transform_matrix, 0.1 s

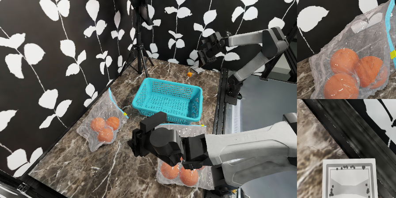R 234 -461 70, 50 -33 -80, -56 -83 -1, 74. L 349 354 162, 92 -26 -30, -34 -91 -25, 39. Camera 169 593 677, 31 -64 -70, -90 -45 0
right matrix: 0.659 -0.561 0.501 0.234 -0.451 -0.828 -0.334 -0.461 0.602 -0.006 -0.798 0.070; gripper: 0.074
left matrix: 0.207 -0.342 0.917 0.349 -0.332 -0.906 -0.263 0.354 0.920 -0.250 -0.301 0.162; gripper: 0.039

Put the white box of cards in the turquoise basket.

right matrix: 0.689 -0.561 0.460 0.223 -0.465 -0.828 -0.313 -0.456 0.556 0.002 -0.831 0.052
left matrix: 0.237 -0.358 0.903 0.344 -0.327 -0.905 -0.273 0.353 0.915 -0.230 -0.332 0.147
